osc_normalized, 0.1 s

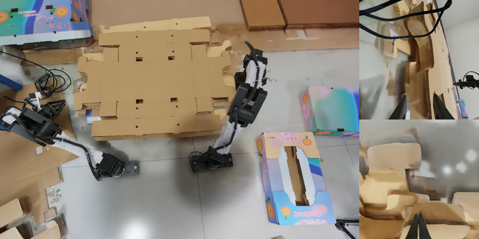R 350 -402 98, 6 1 -100, -100 2 -6, 0. L 328 482 100, 73 -63 -27, -6 -45 89, 33. Camera -151 -29 1017, 36 -6 -93, -8 -100 3

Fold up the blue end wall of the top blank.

[0.000, 0.000, 0.000, 0.000, 0.000, 0.000, 1.00, 0.000, 0.000, 0.000, 0.000, 0.000, 0.000, 0.30]
